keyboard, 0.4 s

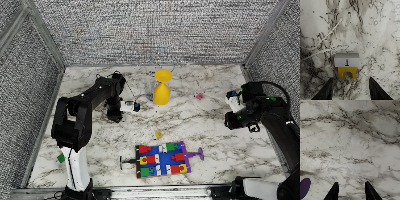R 345 702 361, -5 97 25, 98 0 19, 40. L -163 803 453, 0 100 -2, 3 -2 -100, 54. Camera 844, 0 82 57, 100 0 0

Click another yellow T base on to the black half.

L> f12
